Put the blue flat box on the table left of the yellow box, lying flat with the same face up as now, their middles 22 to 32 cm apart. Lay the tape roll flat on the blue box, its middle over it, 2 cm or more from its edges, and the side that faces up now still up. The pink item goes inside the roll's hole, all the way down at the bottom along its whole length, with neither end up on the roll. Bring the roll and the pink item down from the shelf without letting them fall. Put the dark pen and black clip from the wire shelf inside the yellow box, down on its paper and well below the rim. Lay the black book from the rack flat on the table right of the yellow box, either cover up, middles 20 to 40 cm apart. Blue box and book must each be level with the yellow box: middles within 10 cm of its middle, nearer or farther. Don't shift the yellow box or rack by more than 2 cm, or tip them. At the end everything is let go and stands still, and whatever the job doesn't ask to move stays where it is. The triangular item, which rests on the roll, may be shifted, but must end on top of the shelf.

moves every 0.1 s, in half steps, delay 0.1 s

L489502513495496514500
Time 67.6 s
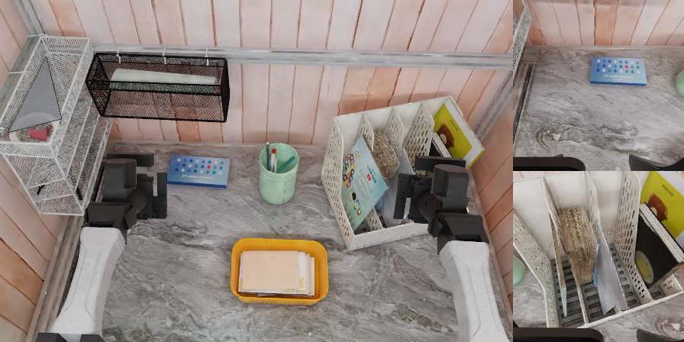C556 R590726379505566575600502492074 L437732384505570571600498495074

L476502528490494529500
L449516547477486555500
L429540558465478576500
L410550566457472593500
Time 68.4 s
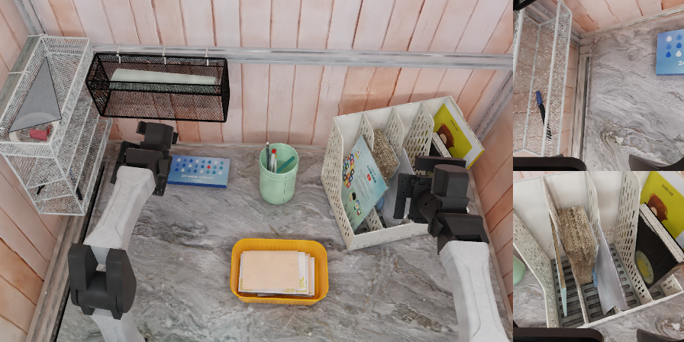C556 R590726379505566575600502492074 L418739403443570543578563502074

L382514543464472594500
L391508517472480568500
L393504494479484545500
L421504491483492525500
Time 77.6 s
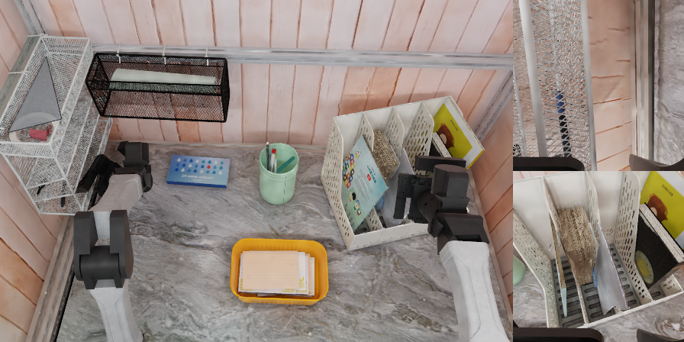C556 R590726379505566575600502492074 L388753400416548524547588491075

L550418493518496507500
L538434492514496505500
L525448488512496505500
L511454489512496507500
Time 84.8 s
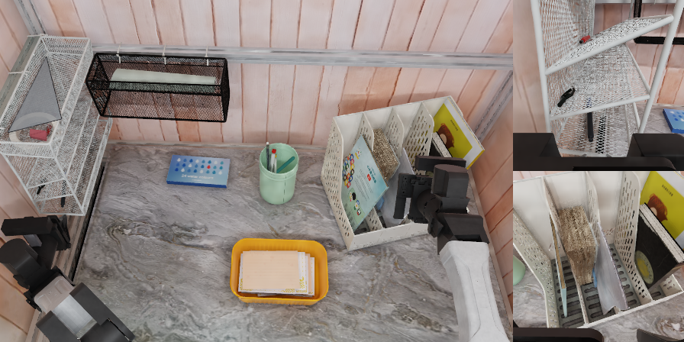C556 R590726379505566575600502492074 L382745386492512599600499508021

L478508533500478498500
L476506530500482500500
L476498532502488502500
L482500529502492502500
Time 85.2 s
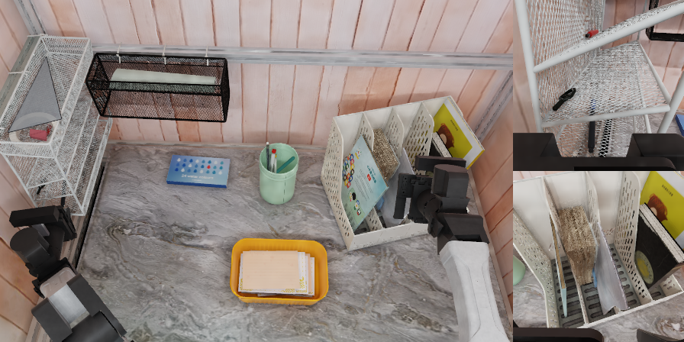C556 R590726379505566575600502492074 L380747392485513598599499516021

L486504527
L491506523
L491504521
L493502518
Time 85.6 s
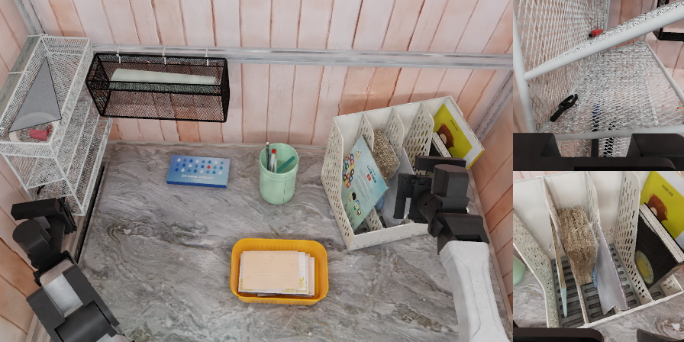C556 R590726379505566575600502492074 L379748396483513598599499517021

L493504516
L495504512
L495504510
L496506504
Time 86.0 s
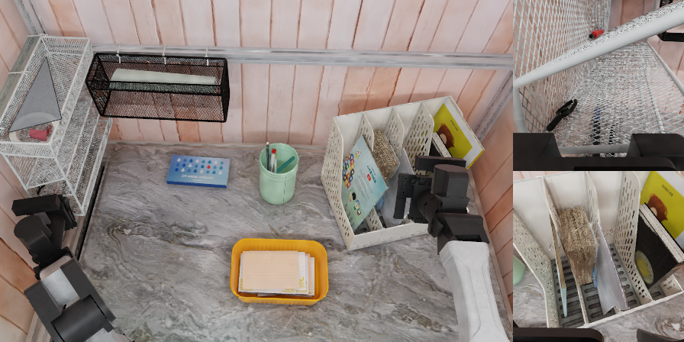C556 R590726379505566575600502492074 L378748399483513598598499517021

L498504502
L500504500
L498504500
L500504500
L500504500
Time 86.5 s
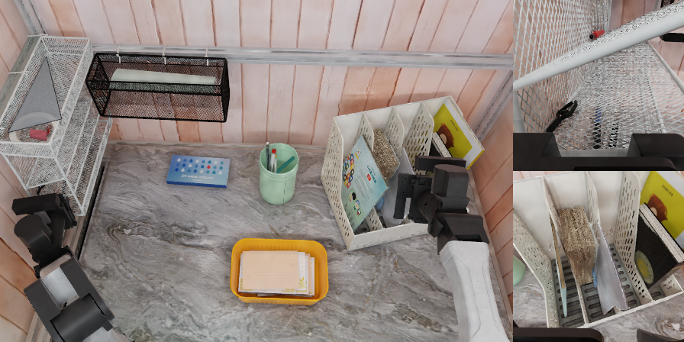C556 R590726379505566575600502492074 L377748399483512598598499518021

L500504500
L500504498
L500504498
L500504498
L500504498
L500504498
L500504498
L500504498
L500504498
L500504498
L500504498
L500504498
L500504498
L500504498
L500504498
L500504498
L502504500
L502504500
L502504498
L500504498500500500478
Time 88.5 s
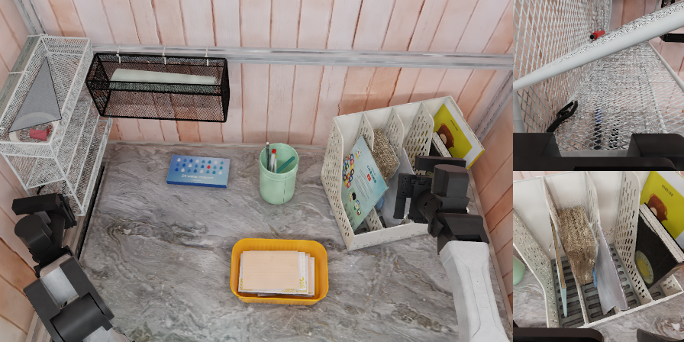C556 R590726379505566575600502492074 L377748399482512598598499518021

L502504498500500500478
L504504500500502498492
L504504498500502498492
L504504498500502498492
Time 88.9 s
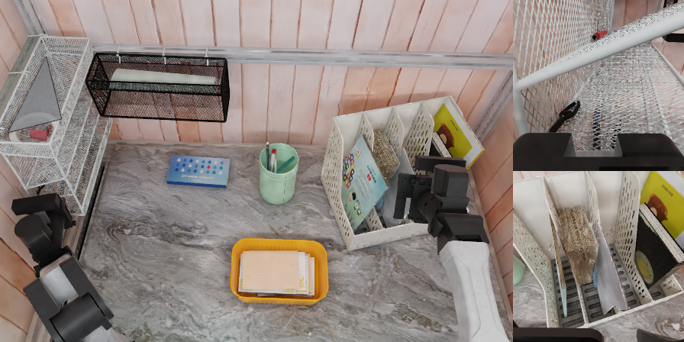C556 R590726379505566575600502492074 L377748399482512598598499519008

L506504500
L506504500
L506504500
L504504500
L504504498
L504504498
L504504500
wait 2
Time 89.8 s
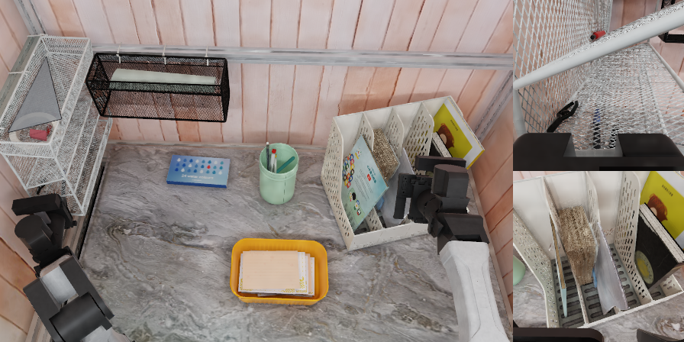C556 R590726379505566575600502492074 L377748399482512598598499518007

L498486498500500502492
L496470498504500504492
L500476472500504502492
L507482447496506500492
L505478410496510502492
L499472384498512506492
L496466368498514508492
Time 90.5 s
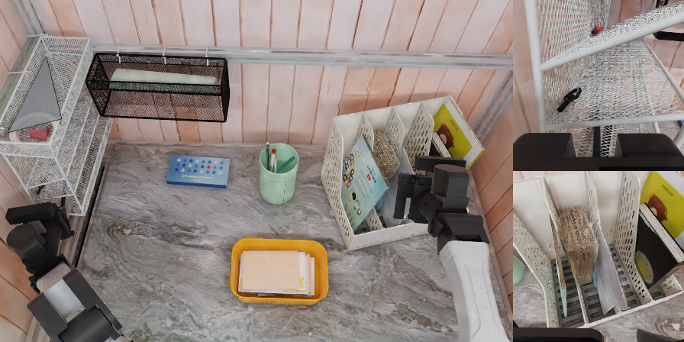C556 R590726379505566575600502492074 L378748383487518598599492515008

L500462364501518512492
L513442379503524520492
L524424394506530530492
L564422430498534536492
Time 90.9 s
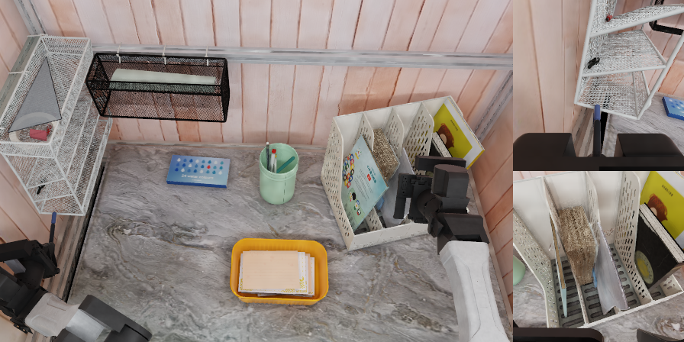C556 R590726379505566575600502492074 L381749362493524597598482511008

L588416461493536547492
L607414486489536557492
L614422497488536561492
L611436517489540553492
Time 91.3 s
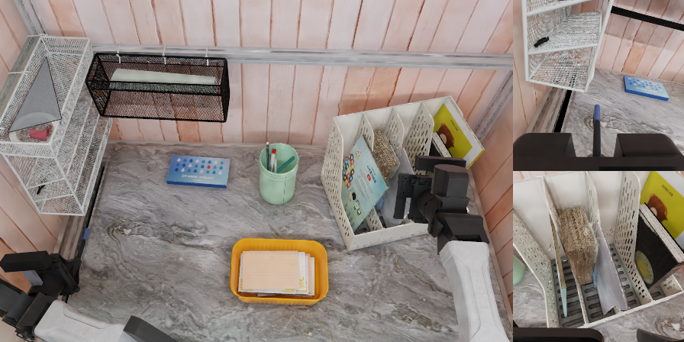C556 R590726379505566575600502492074 L405744355514534593598483492008

L602446530489542543492
L596460558492554537492
L593470581496564532492
L606478590500570528492
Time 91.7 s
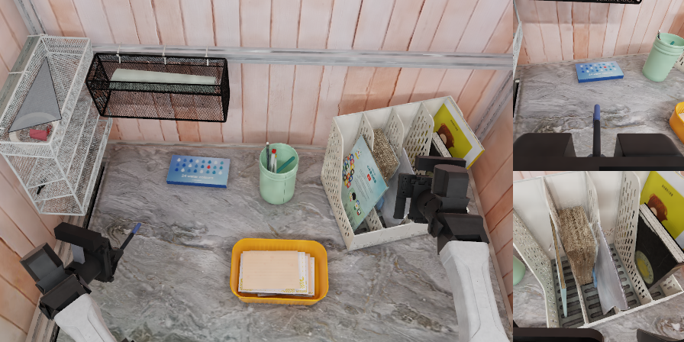C556 R590726379505566575600502492074 L430743364548545575587489451008

L620480589506572526492
L639478576514574525492
L648480567517574523492
L657486549521572521492
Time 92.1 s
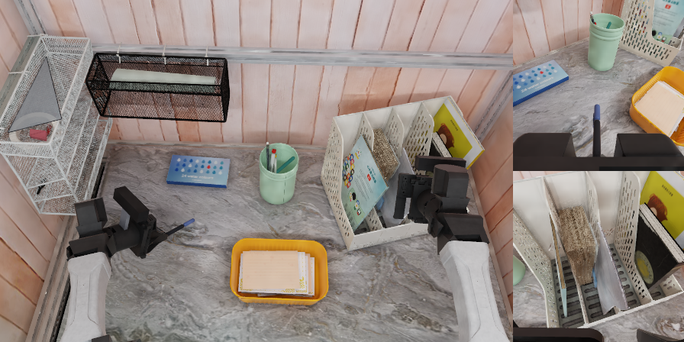C556 R590726379505566575600502492074 L457747372574551543555489417008

L663492538523568517492
L665496518523566515492
L667500506523564511492
L654508497525556509492
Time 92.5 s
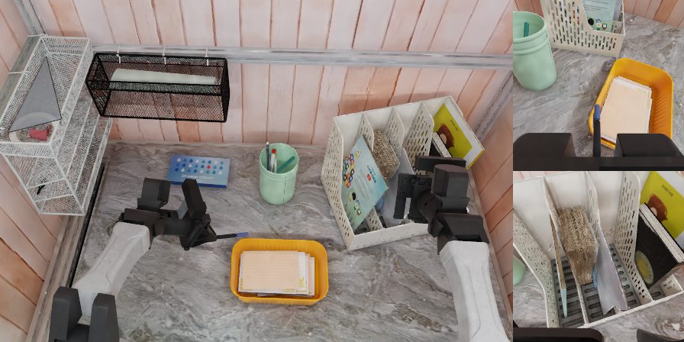C556 R590726379505566575600502492074 L482752370583555513522489403008

L642514493526550506492
L594544492520534505492
L556570497516522505492
L520574505514510505492
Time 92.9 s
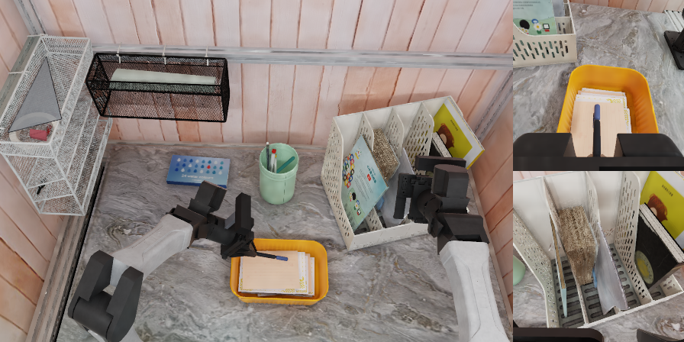C556 R590726379505566575600502492074 L501764365583556494498492400008

L502580506510504505492
L503556510512502503492
L503540514514502501492
L503520520514500501492
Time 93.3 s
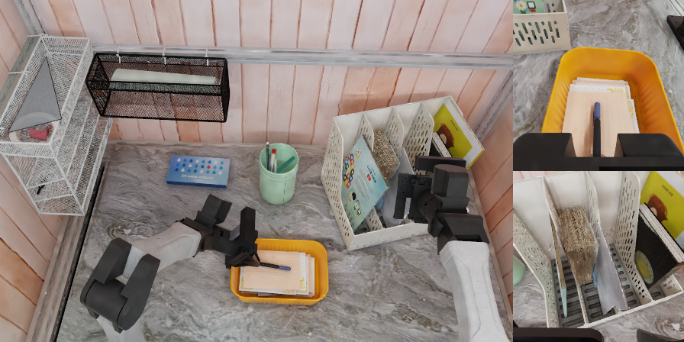C556 R590726379505566575600502492074 L501774364583555493497493400008

L503504524512498501492
L503496524512498501492
L503494524512498501492
L503494524512498501492
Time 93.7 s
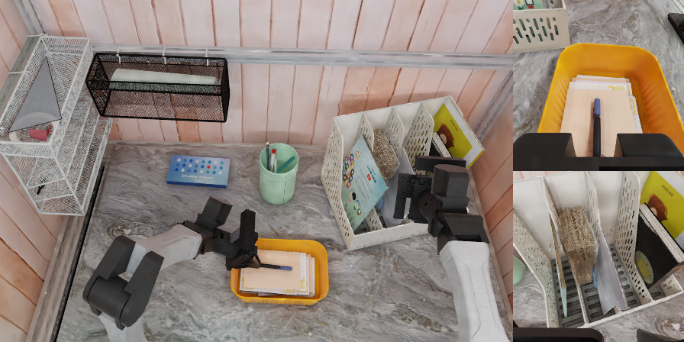C556 R590726379505566575600502492074 L501775364583555493496493400008

L501494522512498501492
L501494522512498501492
L501494522512498501492
L501494520512498503492
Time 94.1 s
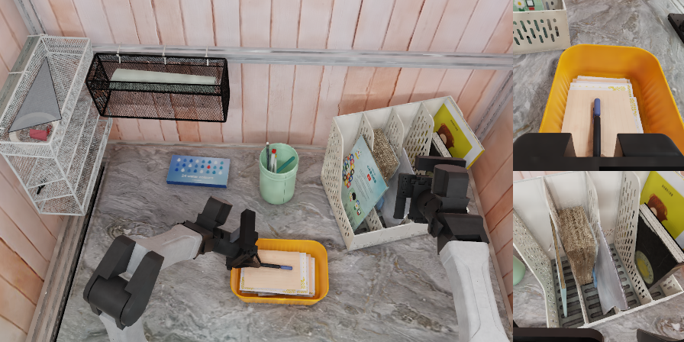C556 R590726379505566575600502492074 L501775364583555494496494400008

L499496518510498503492
L501496516508498502492
L501494514506498502492
L501494510
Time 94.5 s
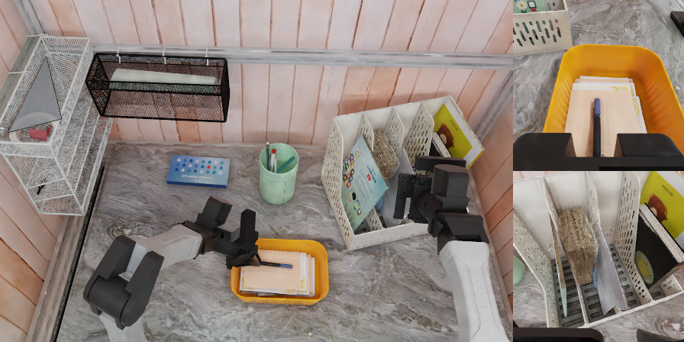C556 R590726379505566575600502492074 L501775365583555495496496400008

L502494508
L502492508
L502492504
L504494502
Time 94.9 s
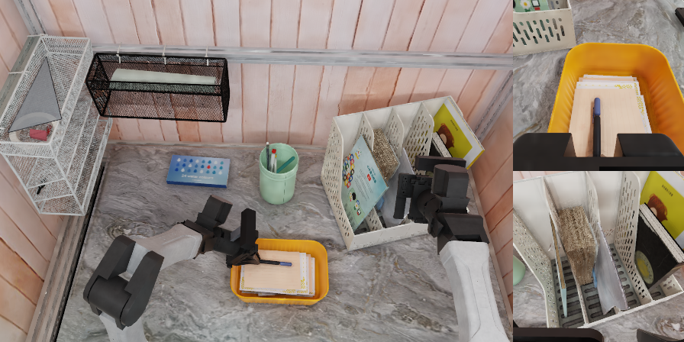C556 R590726379505566575600502492074 L501775367582557497498498400008

L504496498
L504496498
L502496496
L504496496
L504496496
L504496496
L502496496
L502496496
L502496496
L502496496
L502496498500502498517
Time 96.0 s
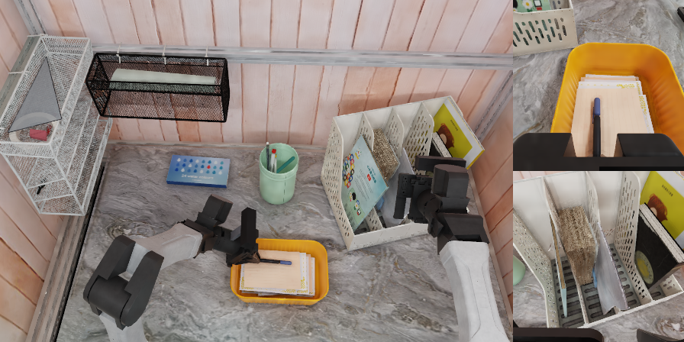C556 R590726379505566575600502492074 L501775367582557497498498400008

L502498498500502498517
L502498500500500498516
hold
hold
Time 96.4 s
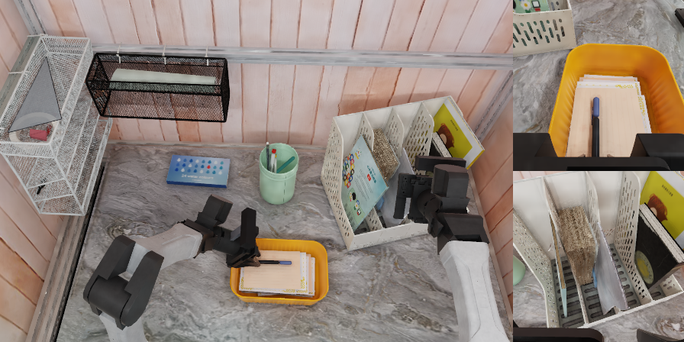C556 R590726379505566575600502492074 L501775367583556496497498400025

hold
hold
L500490500502500500500
L500482500504500498500
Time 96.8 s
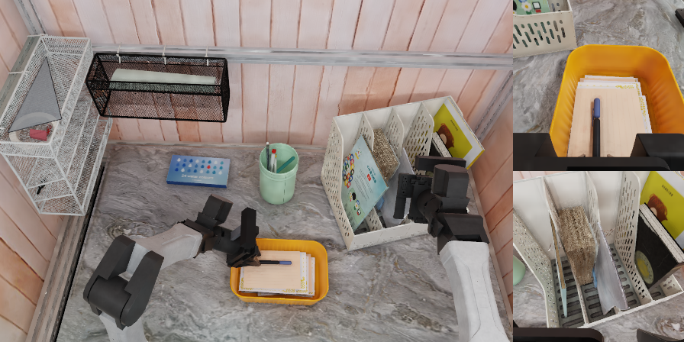C556 R590726379505566575600502492074 L501775367583556497497498400025

L503456510508500496500
L503430520512502493500
L501408520511502491500
L497398518514502493500
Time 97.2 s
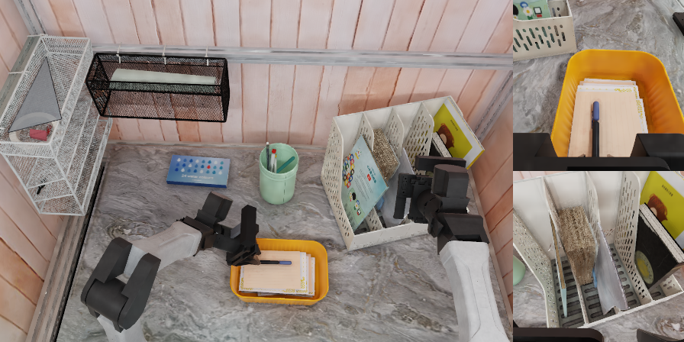C556 R590726379505566575600502492074 L502767367583555496496499400025

L491402511512500495500
L487408511510498495500
L484448505502498500500
L482486497496498504500
